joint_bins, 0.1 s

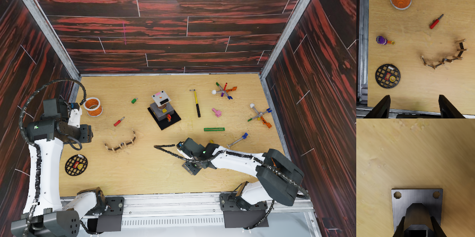R joints 53 84 40 -32 2 8, 167 -97 27, 17 17 -97, 70 -71 0, 28. L joints 11 65 71 -75 2 6, 232 343 229, 37 3 -93, 7 -100 -1, 64. Camera -108 -8 936, 50 -3 -86, -3 -100 1

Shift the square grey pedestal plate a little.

128 128 128 128 128 128 117 128 128 128 128 128 128 177
